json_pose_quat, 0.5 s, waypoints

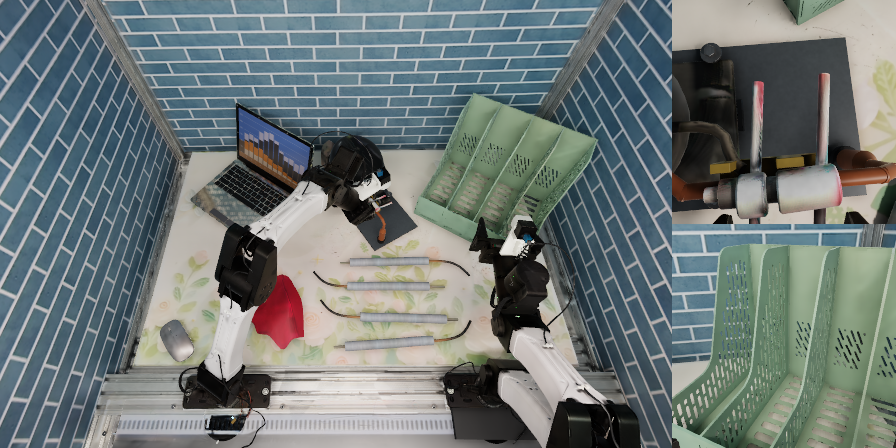R 329 -340 218, 99 -15 -3, -15 -99 1, 93. L 440 -33 125, 24 -50 -83, -89 -45 1, 49. Camera -90 36 935, 51 1 -86, 0 -100 -2
{"right": {"position": [0.329, -0.340, 0.218], "rotation": [0.054, 0.715, -0.051, 0.695], "gripper": 0.093}, "left": {"position": [0.440, -0.033, 0.125], "rotation": [0.156, 0.815, -0.502, 0.245], "gripper": 0.049}}

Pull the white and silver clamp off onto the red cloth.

{"left": {"position": [0.439, -0.033, 0.125], "rotation": [0.157, 0.815, -0.502, 0.241], "gripper": 0.000}}
